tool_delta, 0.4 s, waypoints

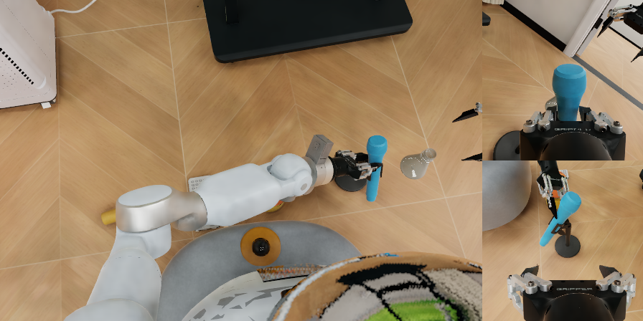R 539 935 378, -58 82 -2, -5 0 100, 101. L 357 1022 356, 84 47 28, 50 -47 -73, 39. Camera 1244, 0 94 33, 100 0 0

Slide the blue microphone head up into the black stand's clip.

R500500500500500500501 L498500500500499500527
